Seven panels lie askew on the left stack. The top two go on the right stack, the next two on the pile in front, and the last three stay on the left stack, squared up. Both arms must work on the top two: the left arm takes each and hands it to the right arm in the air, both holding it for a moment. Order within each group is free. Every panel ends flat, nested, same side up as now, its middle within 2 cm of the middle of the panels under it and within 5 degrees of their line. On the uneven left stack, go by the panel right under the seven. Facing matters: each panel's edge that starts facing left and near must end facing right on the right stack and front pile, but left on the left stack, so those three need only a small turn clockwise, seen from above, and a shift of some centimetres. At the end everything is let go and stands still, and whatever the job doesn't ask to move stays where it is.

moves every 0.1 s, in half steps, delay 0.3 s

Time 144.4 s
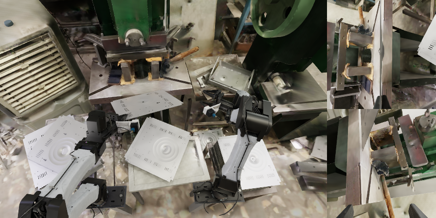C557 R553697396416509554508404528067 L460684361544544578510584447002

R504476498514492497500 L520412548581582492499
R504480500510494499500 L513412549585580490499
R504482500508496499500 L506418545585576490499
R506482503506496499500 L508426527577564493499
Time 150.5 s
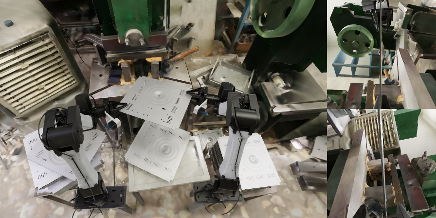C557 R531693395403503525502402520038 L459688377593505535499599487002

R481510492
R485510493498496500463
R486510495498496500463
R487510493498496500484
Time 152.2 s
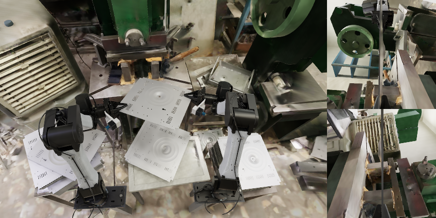C557 R528693395403503522501402517002 L459688376594505534500599486002

R491514491490498501499 L502494504508500503499
R491514491490498501499 L502494504508500503499
R491514491490498501499 L502494504508500503499
R491514491490498501499 L502494504508500503499
R491514491492498501499 L502494504508500503499
R493514493492498501499 L502494504508500503499
R493512493492498501499 L500494504510500503499
R493512493492498501499 L500494504510498503499
R493512493492498501499 L500494504510498503499
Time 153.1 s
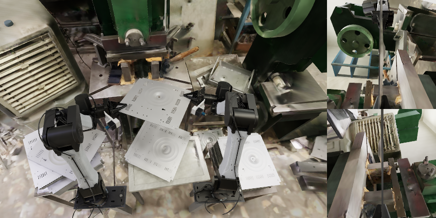C557 R528693394403503522501402518002 L459688376594505534500599485002

R501486506508502499499 L500510498494498497540
R510460521522506496499 L503526490478498494540
R514452523530506497499 L503534488469498491535
R523432528541506496499 L501554488451492489510
R528420527545504496499 L499568488443488489506
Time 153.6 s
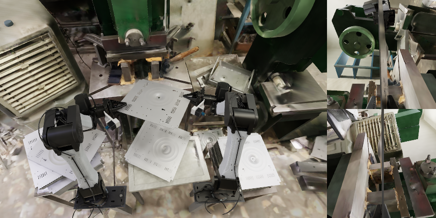C557 R526695394403504522501403524002 L459686376594503533499600493040

R536420519540504498499 L485568493443484489500
R545420512540506498499 L470566495447480489500
R552424507538508498499 L444560499451472489500
R560428500536512497499 L423556503455466490500
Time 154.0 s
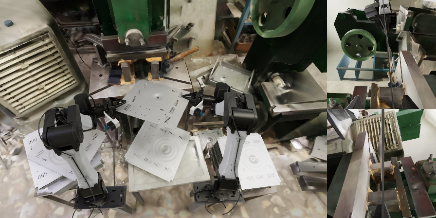C557 R526695394403505523501402522002 L459687375595503532500599490050

R552430499534508497499 L413552502457462488500
R542430502534506497499 L412548500459462488500
R529430507535502495499 L434548498459468488500
R524432502535502495499 L434540500461468488500
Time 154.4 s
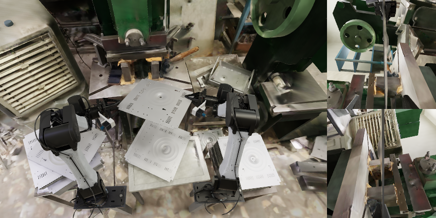C557 R530694393404504527501402521002 L449688377591503541502599487050

R522432498535502495499 L431532504465466489500
R522436498535502495499 L427522507467464491500
R518440480533502495499 L418518514465456493500
R514442461533504493499 L420516519462452494500
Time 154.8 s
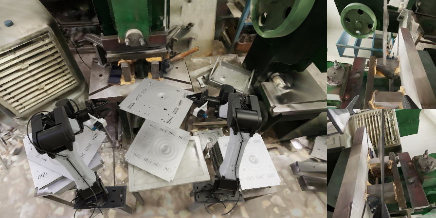C557 R532694392404504528502402521002 L437688378585504552505599485050

R510446441533506491499 L436532520454454494507
R506448434533506489499 L452548518447456491507
R505454442533508489499 L468560515443460489500
R503466444529510489499 L473570510439462488505
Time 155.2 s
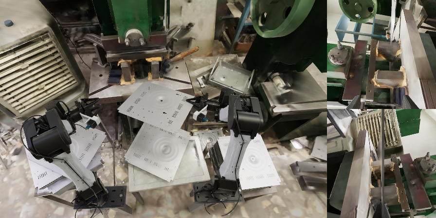C557 R531694384404506529501403524002 L424686380574507566505599484053

R501476446525514488499 L473572506439462490505
R501478450523514486499 L474572502441462490500
R496480459522520484499 L474576498434460492505
R493482471520526484499 L472580495430458493505
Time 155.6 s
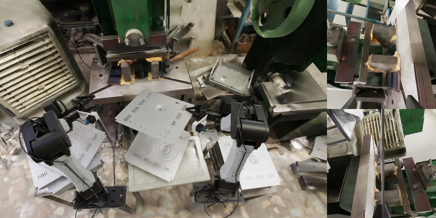C557 R529695372406510533499403525002 L419689383566516573507596473059

R495486493514536483499 L472580493426458495507
R500480522511542485499 L471582487422456497505
R503460558517550488499 L474586477420454497507
R504444581523556492499 L475586471418454494505
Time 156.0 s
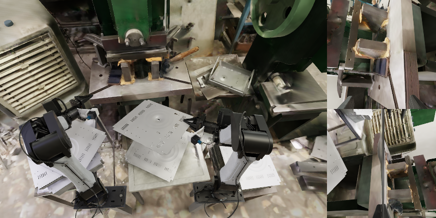C557 R526702358411522540493407536002 L414694387553532578510590457067

R493426592528560497499 L475586464418452496507
R485410599534562501499 L476584460418452496505
R467394597540564504499 L480584456420452499508
R482384589543550508499 L488576453434460496505
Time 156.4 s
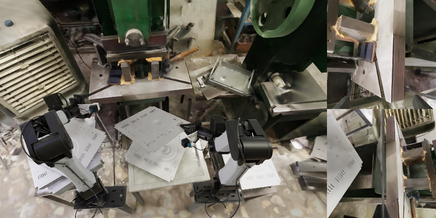C557 R523708358422535552491412547002 L410698389542549577514580441074

R500376582549538515499 L495570449446468493500
R514370582550526519499 L499566448455476490500
R515368578552520519499 L501558452463480490500
R505366571552512521499 L502552456467482491500
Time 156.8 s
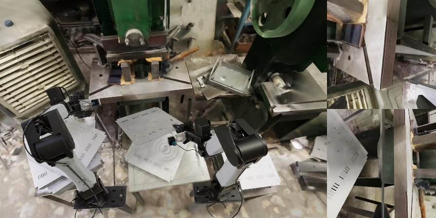C557 R516712361438546564492416553002 L407702389528566570521567429082

R500366568554508521499 L504550458469484491500
R500366566554506521499 L504548460469484491500
R498364566554506519499 L506548460471486491500
R498364566554506519499 L506548460471486491500
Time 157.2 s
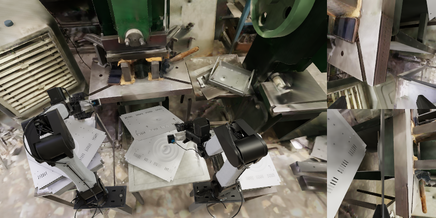C557 R518713362443547567494416554002 L406704388527568568523564427082

R498364566554506519499 L506546460471486491500
R498364566554506519499 L506546460471486491500
R498364566554506521499 L506546460471486491500
R470364567552520519499 L500554460458476494500
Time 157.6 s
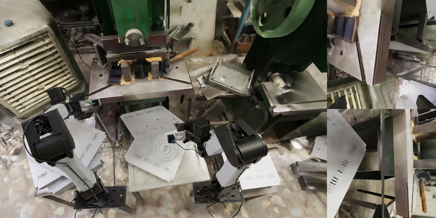C557 R518713362443547567494416554002 L406704388527568568523564427082

R443376549544530518499 L496558459448468499500
R422380535541540518499 L494556461442464503500
R441382533538534522499 L495554463450470501500
R462388525534542523499 L494562453448468501500
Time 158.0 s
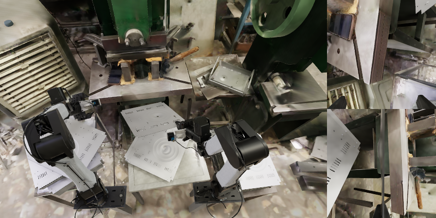C557 R517710364446545571496414551002 L406705388524571566525561425082

R470392515530548527499 L495568445445468503500
R472392517532548527499 L497562449447470503500
R466394499529544531499 L501558450447470505500
R471396491529546535499 L499556446447468505500
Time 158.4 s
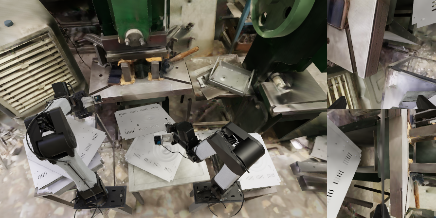C557 R506709359454547575495414551002 L405706388515580558531552420082

R479398490529548535499 L501556442449468505500
R484404482529548537499 L502558440447468507500
R492412477529552537499 L502556438447468507500
R496418476529554537499 L502554440447470509500
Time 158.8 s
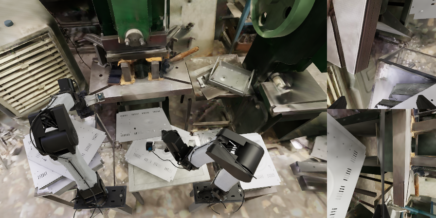C557 R501710348466549580496414551002 L405709387506589546538541417082

R501428472531554535499 L502554438447468509500
R507440469533556535499 L504556436445466511500
R510446479531554533499 L502552438449468509500
R516468481534552527499 L504556436445464513500
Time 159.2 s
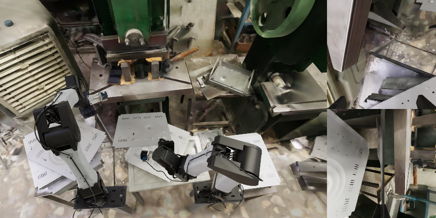C557 R500709337476546585500412548002 L406713386499594533544530416082

R522482484536552521499 L506560434440460514500
R523498486539548518499 L508566434436458516500
R525506490541542516499 L511572431436458518500
R532506499543538514499 L507566424438460518500
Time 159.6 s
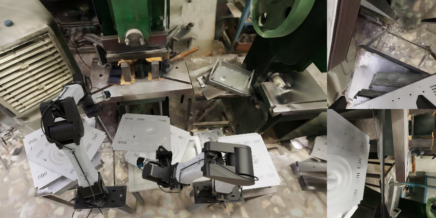C557 R500712329489542590508410543002 L407717386492598519554521418082

R532506505543534510499 L503556422442462519500
R528502507543528508499 L501542424450470517500
R520496506543518508499 L497532427456476516500
R511480509540508506499 L495522429463482513500
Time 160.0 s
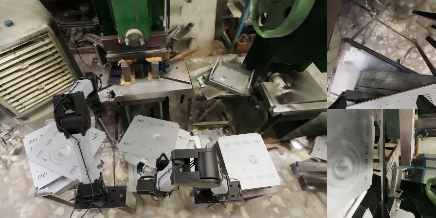C557 R504723324509539592512408538002 L410726386486599500565509425082

R499478508536498505499 L494518435467488511500
R489478509532492503499 L494514437469490509500
R481486506528490501499 L494514439471494509500
R481486508526488498499 L495516441471494509500
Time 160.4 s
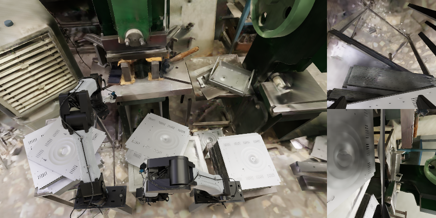C557 R509729323522533592517406530002 L410728384484598492570506429082

R483484508522486496499 L495516441471494507500
R483482508520486496499 L495516443471496507500
R483484508521484494499 L495516443473496508500
R481488508519484494499 L495516443473496508500
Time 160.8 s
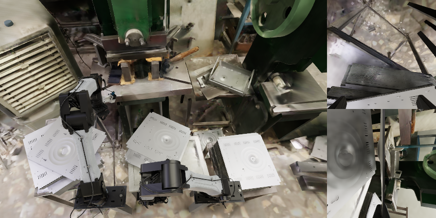C557 R509732321524529593520405525002 L410728384484598491571505430082

R483488508519486494499 L495516443473496508500
R483484510519486494499 L495516443473496508500
R483480512517486494499 L495516443473496508500
R487476513517486494499 L495516443473496508500
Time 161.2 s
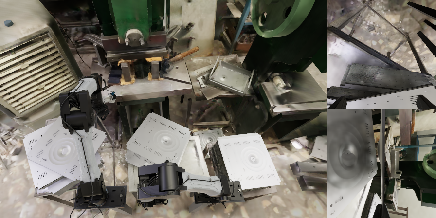C557 R508733321523528593520405524002 L410728384484598490571505430082

R489474513517486492499 L495516443473496508500
R487474513517486492499 L497516447475496506500
R487474513517486492499 L500512456480498504500
R487476513517486492499 L501506466484498502500
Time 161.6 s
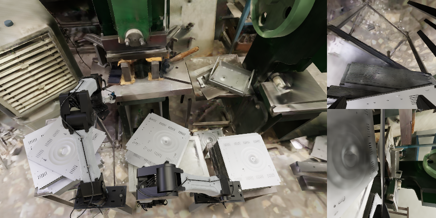C557 R508734320523528593521405523002 L410728382482598488572504431082

R487476513515484491499 L501504472488500501500
R489476513515484491499 L502504474488500501500
R489476513515484491499 L500504476490500499500
R485476515515484493499 L502504476490500499500
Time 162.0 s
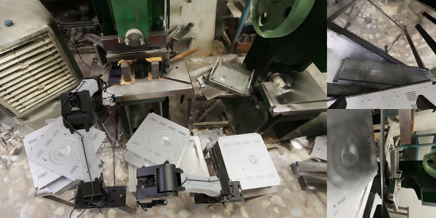C557 R508734320523528593521405523002 L409729380481597483572502431082

R483476514515484493499 L502504478490500499500
R483476512515484493499 L502504478490500499500
R483476512517486494499 L502504478490500499500
R483476512517486494499 L502504478490500499500
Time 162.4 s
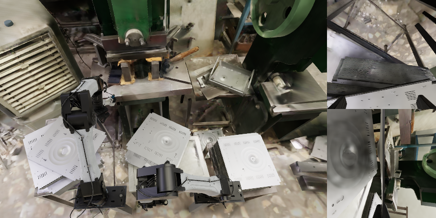C557 R509734320524527593520405523002 L409729379480597483572502431082

R483476514515486493499 L502504478490500499500
R485476513515484491499 L502504480492500499500
R487476513515484491499 L501502486
R487476513515484491499 L501502490
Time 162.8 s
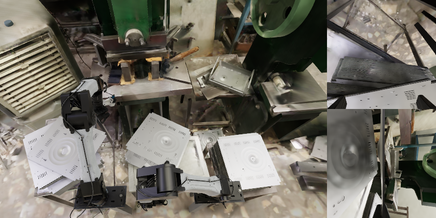C557 R508734320523527593521405523002 L409729379481596482572501431082

R487476515515486491499 L499500494
R485476515515484491499 L498500496
R485476515515484491499 L500500496
R485476515515484493499
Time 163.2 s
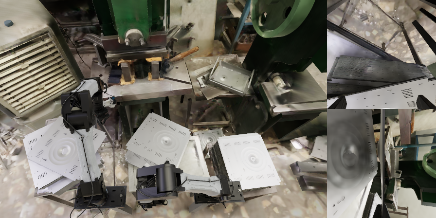C557 R508734320524527593520405523002 L410730377481596479572499431082

R485476515515486493499 L500500496
R485476515515486493499
R483476514515486493499
R483476514515486493499
R483474514517486494499
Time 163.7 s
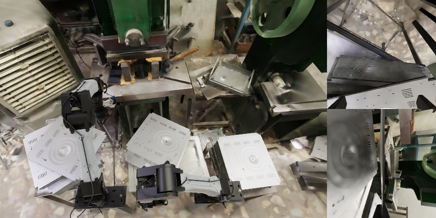C557 R508734320524527593520405523002 L410730377481596479572499431082

R483476514515486493499
R483476514515486493499
R485474515515486493499
R485474515515486493499
R485478509515484489499 L498504504
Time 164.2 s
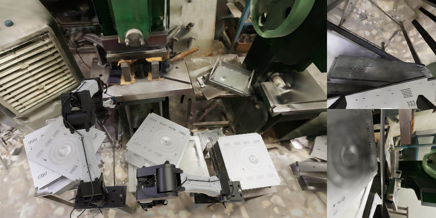C557 R508734320523528593520405523002 L410730376481596478572499431082

R486482505515484485499 L497510506504500500500
R484488495514482479499 L497530512506502501500
R487496487515482473499 L497550516510502499500
R491500487513484473499 L493566515510502499500
R497504492510486475499 L491574513510502499500
R502502500510490481499 L488562503510502499500
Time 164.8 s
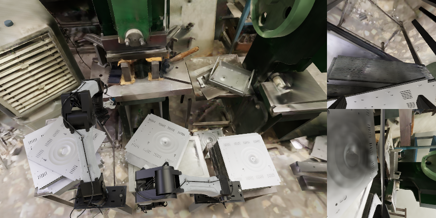C557 R507735318521526594516404523002 L410733376481596479572499431082

R504502504509494485499 L487544493510504499500
R503506506503494488514 L486522481510506499500
R505508507499496490509 L486504477512508499500
R506514505486496497514 L489486467510510501500
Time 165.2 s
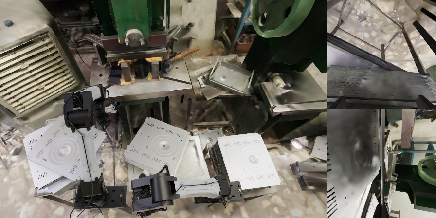C557 R507739315521525595510403523002 L410743373481596478572499431082

R502522502476496502506 L489474465512514503500
R498528502463498509514 L489474463512516503500
R486534499456498516510 L488476459510516503500
R477540492458498516514 L484478458510516503500
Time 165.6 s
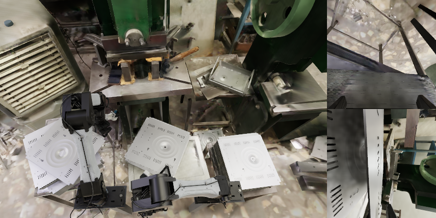C557 R508742315522528594510404526016 L411746365482596479570498429082

R473540485462498515509 L480480458508516503500
R468532475475496510505 L476482456508516503500
R469518471485496507500 L472482455508518505500
R467502463492496503500 L470484455508518505500
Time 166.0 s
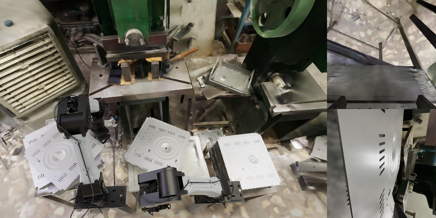C557 R510746314520548586517412545034 L411745355481596481566498425082

R466494455496496502500 L468484455508518505500
R481486450 L465484463508518505500
R499480450 L465484467508518505500
R525472452505500492500 L467484483507516507500
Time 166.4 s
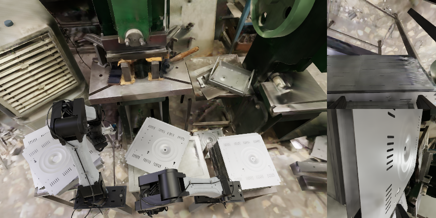C557 R504750306516559579522419555036 L410744343480596482560498420082

R543470454505502492500 L472486495507514507500
R555462475499504494505 L477486508507510507500
R555454493492506497505 L479488512507508507500
R542452526478508504516 L486486517507504507500
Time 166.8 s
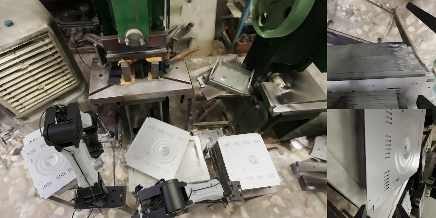C557 R502748297514559579522420556036 L408744336480597483556497417082

R526458547467508507513 L492484523507504507500
R518472566459508510521 L505478531508504505500
R507484571453502514515 L517472536508502505500
R506498569452496516521 L523450538508502505500
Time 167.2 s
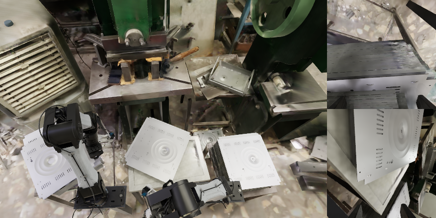C557 R513740297518566573524425562053 L407744336479596484554497416082

R504504569452490518513 L521432538510498503500
R504512565454486520512 L508418525512490503500
R506514563458482520505 L497416510510484501500
R507516557462480523500 L485436487510472499500
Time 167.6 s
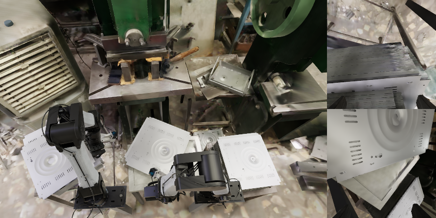C557 R520737309519583553538444574080 L411740338477596484552498415082

R509514555466478523500 L475452471510462497500
R511514553470478525500 L464470460510452497500
R515512554473478528500 L464480450511448495500
R517514550477476528500 L466486451513448495500
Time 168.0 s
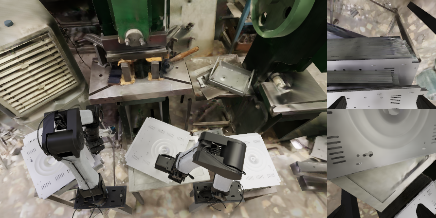C557 R526739317514593534544463582085 L410731338477596485558501419082

R518516548479476528500 L468486455516446496500
R516518544486476525500 L468486459518446496500
R515522538486476523500 L468488461518446498500
R509520535492478521500 L467490463518446498500
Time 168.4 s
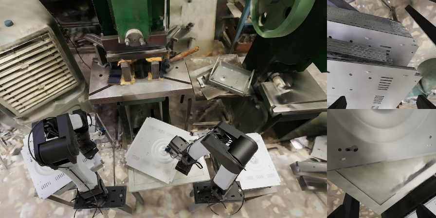C557 R534742324503599516549485586085 L403729326483597481580502440082

R502514538496480520500 L469490463518446498500
R497508534502482516500 L467490465520446500500
R495506530505484514500 L467490465520448500500
R494504526505488511500 L467490465520448502500
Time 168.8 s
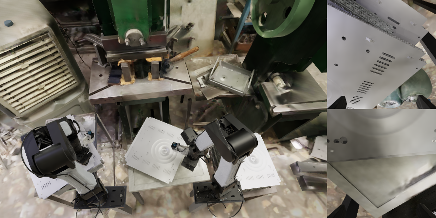C557 R538745327494600505547498588085 L398728316490598481594503465082

R494502524505490507500 L467490465520448504500
R494502522508492505500 L467492465522448504500
R496500520508492505500 L467492465522448506500
R496502518506492505500 L465494465522448506500
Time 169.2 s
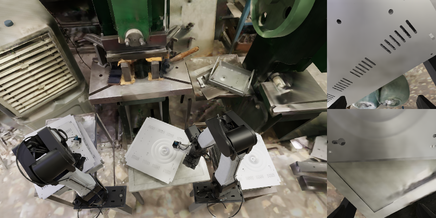C557 R538746328490599504544501590085 L394728307495598482599503490082

R498502518506494505500 L465494467522448506500
R498502518506494505500 L465498467519450508500
R498502518506494503500 L466500473519454508500
R498502518506494503500 L471498485517466508500
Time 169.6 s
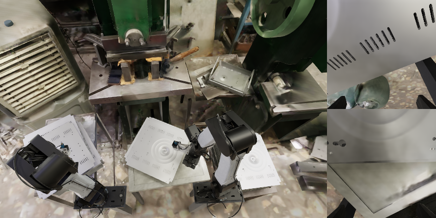C557 R538746329489599504543501590085 L390728296500599486597503523082

R498502518506496503500 L471498491517472510500
R498502518506496503500 L472500493515476509500
R498502518506494503500 L474500494513476509500
R498502518506494503500 L476500496513480509500
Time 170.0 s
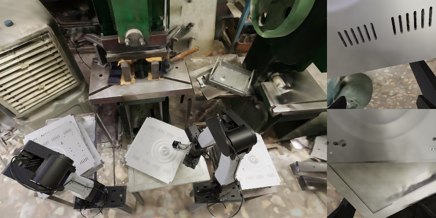C557 R538746329489599504543501590085 L388729290502600490590502543082

R498502518506494503500 L476500498511482507500
R498502518506496503500 L478502496511484507500
R498502518506496503500 L478502496511484507500
R498502518506496503500 L480500502511488507500
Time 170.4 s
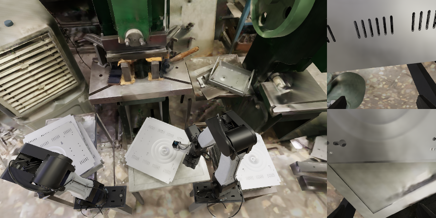C557 R538746329489599504543501590085 L387729287502600493585502553082

R498500518506496503500 L482502504509490507500
R499500516506496503500 L484502504509492507500
R497500516506498503500 L484502504507494507500
R497500516506498503500 L485500507507496507500
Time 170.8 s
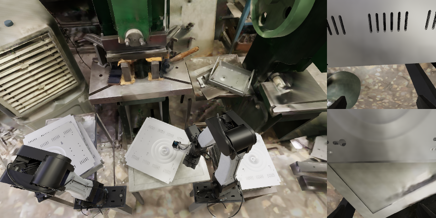C557 R538746329489599503542501591085 L386730285502600495582501558082

R499500514506498503500 L485498509508498505500
R499500514506498503500 L485498509508498505500
R499500514506498503500 L485498509508498505500
R499500514506498503500 L485498509507498507500
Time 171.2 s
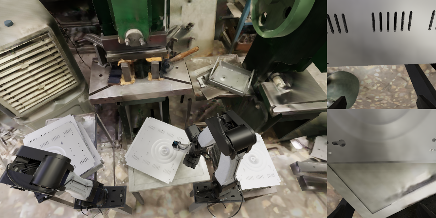C557 R538746329489599504542501591085 L386730285502600495581501559082

R499500514 L485498509507498507500
R499500510 L485498509505498507500
R499502508 L487498507506498505500
R499502508 L487498507506498505500
R499502506 L487498507506498505500
R499502506 L487498507506500505500
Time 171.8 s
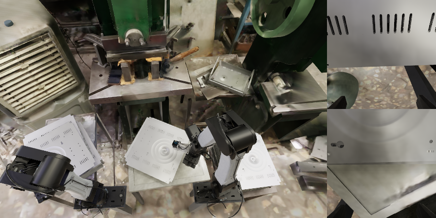C557 R538746330489599505542500591085 L386730285502600496580501560082

R500502504 L487498507504500504500
R500502504 L487498507504500504500
R502502504 L487498505504500504500
R500502504 L485496507503500506500
R500502504 L485496507503500506500
R500502504 L485496507503500506500
R502502504 L486496505503498506500
R502502504 L486496505503498506500
R502502504 L487496505504500504500
L489496505504500504500
L487496505504500504500
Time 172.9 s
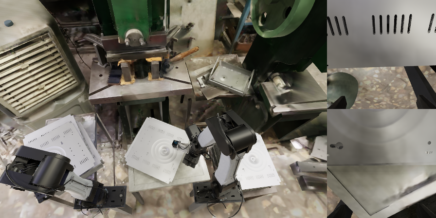C557 R538746330488599506542500591085 L386730285502600497580501560082

L489496505
L489496505
L489496505
L487496505504500504500
L489496505
L489496505
